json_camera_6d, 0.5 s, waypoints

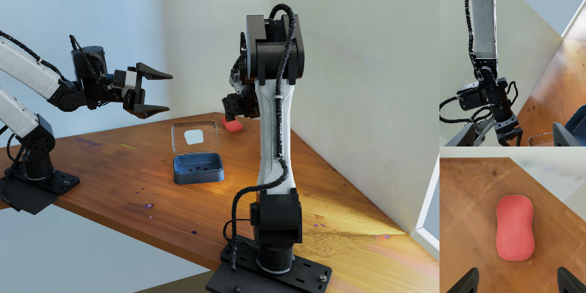R 58 -87 1162, -21 39 90, 94 -17 30, 71. L -126 -127 934, 99 6 -15, -8 99 -14, 73. Camera 571, -1 -86 -50
{"right": {"position": [0.058, -0.087, 1.162], "rotation": [-0.265, -0.907, 0.328, 0.940, -0.168, 0.296], "gripper": 0.071}, "left": {"position": [-0.126, -0.127, 0.934], "rotation": [-0.140, -0.154, -0.978, -0.083, 0.986, -0.144], "gripper": 0.073}}

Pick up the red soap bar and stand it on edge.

{"right": {"position": [0.048, -0.073, 1.188], "rotation": [-0.258, -0.910, 0.324, 0.944, -0.166, 0.287], "gripper": 0.072}, "left": {"position": [-0.126, -0.127, 0.934], "rotation": [-0.140, -0.154, -0.978, -0.083, 0.986, -0.144], "gripper": 0.072}}
